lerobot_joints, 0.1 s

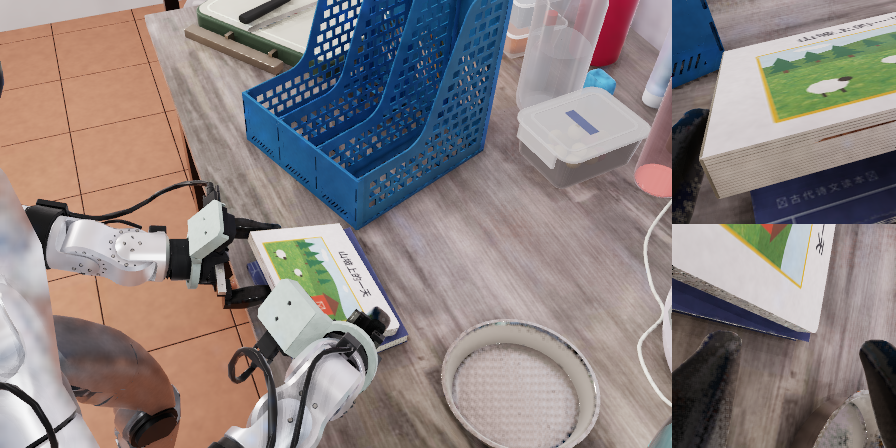R joints -14 -51 13 -9 -19 -3 49, 315 -138 75, 56 52 -64, 73 5 68, 48. L joints 0 11 -35 -3 -2 8 15, 301 30 38, 91 -31 -26, -36 -92 -16, 78. Camera 68 -498 706, 36 59 -72, 86 -52 0
{"right_j1.pos": -13.7, "right_j2.pos": -51.4, "right_j3.pos": 12.6, "right_j4.pos": -8.8, "right_j5.pos": -19.4, "right_j6.pos": -2.9, "right_j7.pos": 49.2, "right_grip.pos": 62, "left_j1.pos": -0.3, "left_j2.pos": 11.4, "left_j3.pos": -35.0, "left_j4.pos": -2.6, "left_j5.pos": -1.6, "left_j6.pos": 8.4, "left_j7.pos": 14.6, "left_grip.pos": 100}

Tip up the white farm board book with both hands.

{"right_j1.pos": -13.7, "right_j2.pos": -51.4, "right_j3.pos": 12.6, "right_j4.pos": -8.8, "right_j5.pos": -19.5, "right_j6.pos": -2.5, "right_j7.pos": 49.1, "right_grip.pos": 62, "left_j1.pos": -0.1, "left_j2.pos": 10.8, "left_j3.pos": -35.8, "left_j4.pos": -3.0, "left_j5.pos": -1.2, "left_j6.pos": 8.0, "left_j7.pos": 14.9, "left_grip.pos": 100}
